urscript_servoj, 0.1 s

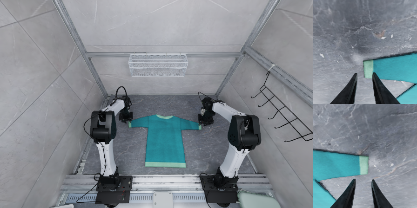R joints 2 115 85 -61 0 11, 368 -296 51, -2 0 -100, -17 -99 0, 34. L joints -3 124 95 -63 -1 -11, 403 292 31, -4 0 -100, 16 -99 -1, 33. Camera -47 64 799, 64 0 -77, 0 -100 0
servoj([0.0315, 1.9994, 1.4754, -1.0599, -0.0025, 0.1881]) # right
rq_move(164) # right
servoj([-0.0590, 2.1663, 1.6510, -1.0910, -0.0113, -0.1997]) # left
rq_move(167) # left

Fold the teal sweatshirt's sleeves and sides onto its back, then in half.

rq_move(163) # right
servoj([-0.0687, 2.1455, 1.5927, -1.0456, -0.0102, -0.2514]) # left
rq_move(163) # left
